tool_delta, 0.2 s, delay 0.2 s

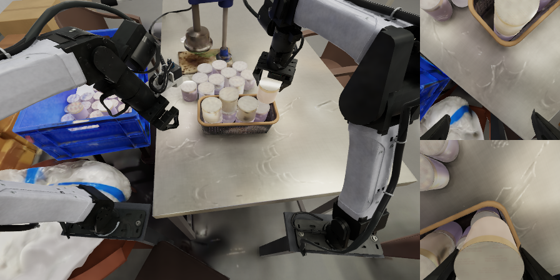R 178 411 478, 4 99 13, 91 2 -41, 65. L -139 389 340, 24 93 27, 75 0 -66, 91. Camera 562, -2 83 55, 100 3 0

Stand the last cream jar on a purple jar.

R498501508498499500483 L500500500500500500501
